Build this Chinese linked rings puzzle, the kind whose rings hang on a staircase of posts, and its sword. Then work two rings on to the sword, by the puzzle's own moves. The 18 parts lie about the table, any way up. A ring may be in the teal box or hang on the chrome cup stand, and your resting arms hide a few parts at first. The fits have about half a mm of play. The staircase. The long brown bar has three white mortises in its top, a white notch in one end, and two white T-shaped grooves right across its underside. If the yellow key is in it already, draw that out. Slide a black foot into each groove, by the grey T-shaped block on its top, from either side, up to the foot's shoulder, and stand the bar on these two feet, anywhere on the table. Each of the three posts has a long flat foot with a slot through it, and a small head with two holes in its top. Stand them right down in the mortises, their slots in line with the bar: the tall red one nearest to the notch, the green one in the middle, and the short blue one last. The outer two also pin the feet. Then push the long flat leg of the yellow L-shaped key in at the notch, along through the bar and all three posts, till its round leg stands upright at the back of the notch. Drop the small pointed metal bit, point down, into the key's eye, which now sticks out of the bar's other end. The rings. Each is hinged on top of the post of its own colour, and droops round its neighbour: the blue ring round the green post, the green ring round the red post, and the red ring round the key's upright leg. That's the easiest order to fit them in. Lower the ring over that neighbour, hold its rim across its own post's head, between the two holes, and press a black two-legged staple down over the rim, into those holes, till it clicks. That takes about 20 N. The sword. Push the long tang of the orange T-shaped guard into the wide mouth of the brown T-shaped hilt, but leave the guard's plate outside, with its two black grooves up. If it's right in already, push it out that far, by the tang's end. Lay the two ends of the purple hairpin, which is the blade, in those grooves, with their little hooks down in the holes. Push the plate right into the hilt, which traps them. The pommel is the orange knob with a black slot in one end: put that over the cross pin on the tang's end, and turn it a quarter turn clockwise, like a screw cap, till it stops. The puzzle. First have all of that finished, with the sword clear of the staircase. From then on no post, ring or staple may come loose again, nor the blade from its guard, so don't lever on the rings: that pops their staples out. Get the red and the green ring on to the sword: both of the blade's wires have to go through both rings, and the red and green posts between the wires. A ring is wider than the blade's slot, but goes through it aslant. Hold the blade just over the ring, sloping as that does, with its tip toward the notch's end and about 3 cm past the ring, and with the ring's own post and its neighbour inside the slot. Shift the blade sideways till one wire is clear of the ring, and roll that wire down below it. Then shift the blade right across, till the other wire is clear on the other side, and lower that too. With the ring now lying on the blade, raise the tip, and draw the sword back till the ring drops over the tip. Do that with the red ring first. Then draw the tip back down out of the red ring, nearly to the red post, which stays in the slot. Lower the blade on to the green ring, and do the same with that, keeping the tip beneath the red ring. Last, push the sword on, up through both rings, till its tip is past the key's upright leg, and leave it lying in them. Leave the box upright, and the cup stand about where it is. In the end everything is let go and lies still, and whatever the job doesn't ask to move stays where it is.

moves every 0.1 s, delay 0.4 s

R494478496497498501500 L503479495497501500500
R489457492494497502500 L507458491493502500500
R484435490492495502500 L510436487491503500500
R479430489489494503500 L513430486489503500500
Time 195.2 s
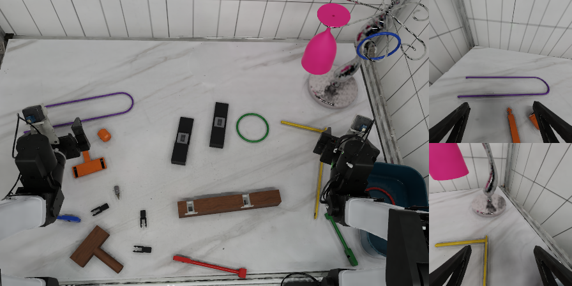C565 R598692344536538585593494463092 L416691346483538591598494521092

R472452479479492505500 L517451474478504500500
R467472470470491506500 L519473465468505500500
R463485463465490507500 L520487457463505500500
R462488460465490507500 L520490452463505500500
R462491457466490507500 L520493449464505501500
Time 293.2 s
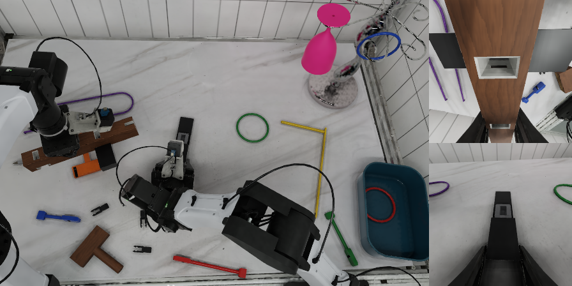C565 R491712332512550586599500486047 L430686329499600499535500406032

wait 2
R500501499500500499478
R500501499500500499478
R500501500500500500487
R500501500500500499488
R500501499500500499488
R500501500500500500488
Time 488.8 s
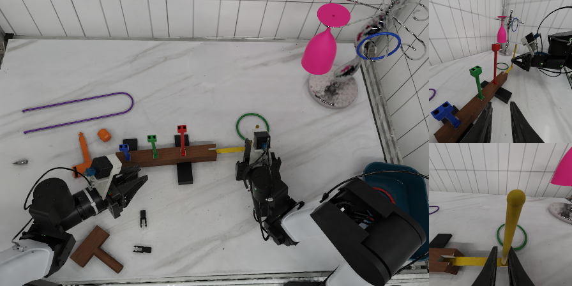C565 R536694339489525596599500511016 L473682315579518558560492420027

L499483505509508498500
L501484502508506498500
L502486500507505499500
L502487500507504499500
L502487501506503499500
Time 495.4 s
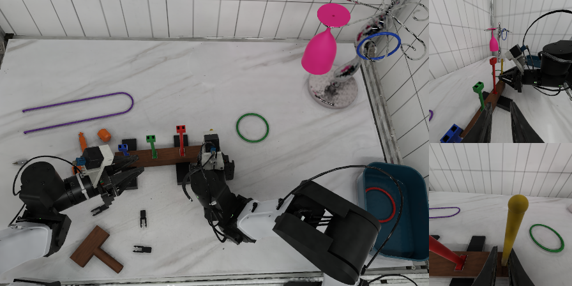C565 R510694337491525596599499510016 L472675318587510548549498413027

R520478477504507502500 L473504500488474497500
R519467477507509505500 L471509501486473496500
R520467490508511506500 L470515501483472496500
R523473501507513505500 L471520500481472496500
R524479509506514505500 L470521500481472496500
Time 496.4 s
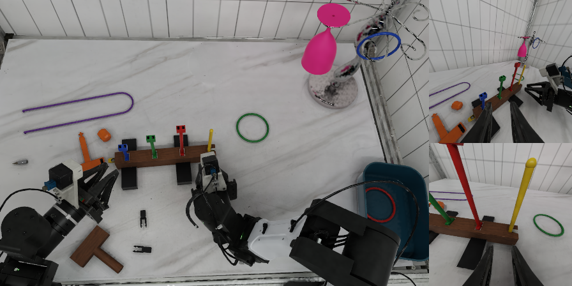C565 R509697323480532593597496523028 L457670312555509583583486446027

R511490505504507502500 L464507503487469497500
R506495502502504501500 L464502503489469497500
R503498501 L464501503490468496500
L464502503491468496500
L465502504491469496500
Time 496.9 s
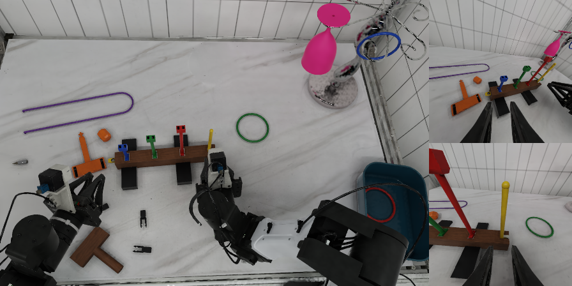C565 R513692325486527595599499515028 L447679310528526592594475479027

L465501505492469496500
L467499506493469496500
L469499506494470496500
L469500507494470496500
L469500507495470496500
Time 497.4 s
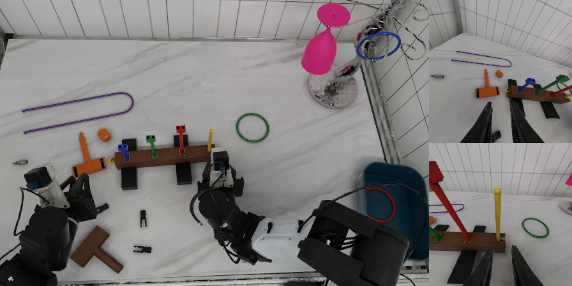C565 R514691326489525596599499511028 L436683310497540592595472516027

L469500508495470496500
L470501509495470497500
L471501510495470497500
L471503510494471497500
L471503509494471497500
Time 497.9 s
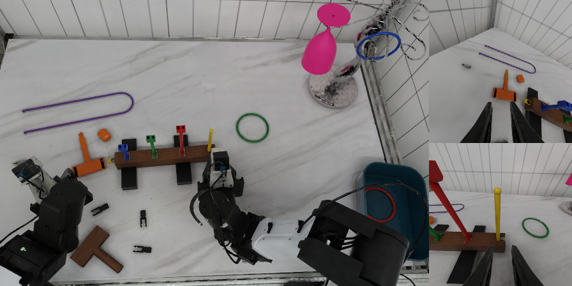C565 R514691326489525596599499511028 L426687312469552580583473550027

L471505509494471498500
L472507509493471499500
L472508509492472500500
L471508508491472500500
L471508507491472500500
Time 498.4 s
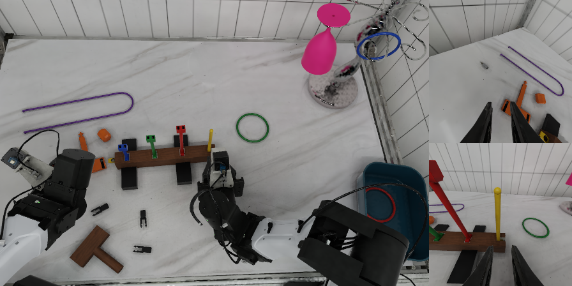C565 R514691326489525596599499512028 L417691316448562558559477577027

L472509507490472500500
L473511506489472501500
L475511504489474501500
L477510499488477501500
L481507494489480501500
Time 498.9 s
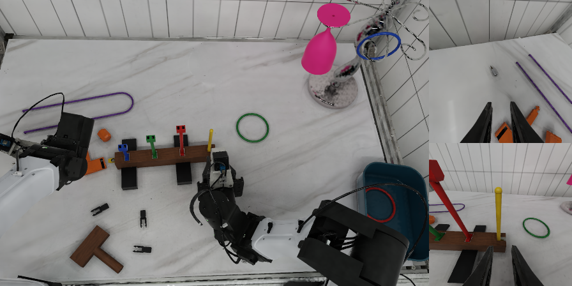C565 R514691326488526596599499512028 L409695323435569532529483594027

L487504491490487501500
L490504490490489501500
L491505490490490501500
L490505493491490500500
L490506493491490500500
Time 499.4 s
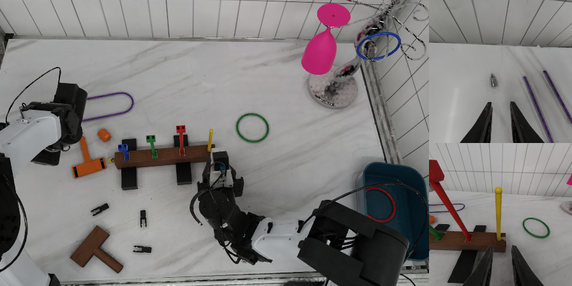C565 R514691326488526596599499512028 L401699330432572508500489599027

L491505492490491500500
L492505493490491500500
L493505491490493500500
L495504489491495501500
L496502487492496501500
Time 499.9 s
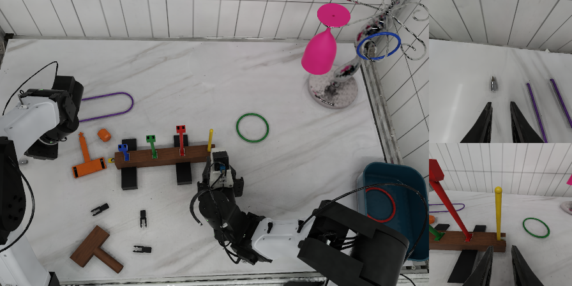C565 R514691326488526596599499512028 L398700331432573498489493599027

L497501489492497501500
L497501490493498501500
L497502490493499501500
L497502490493499501500
L498501492495499501500
